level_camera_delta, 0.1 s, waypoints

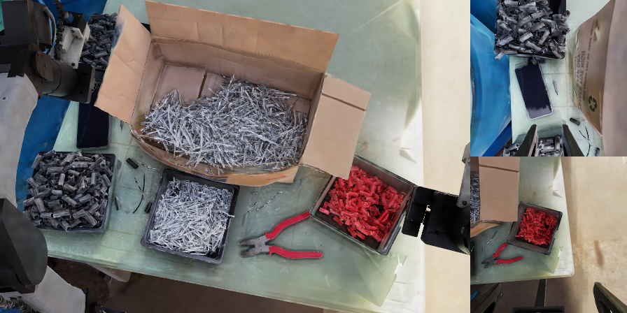R 290 580 156, 11 89 43, 97 0 -25, 93. L -284 699 440, 9 89 45, 98 0 -21, 27. Camera 896, 0 92 39, 100 0 0

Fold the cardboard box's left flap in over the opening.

L503503500498501499499
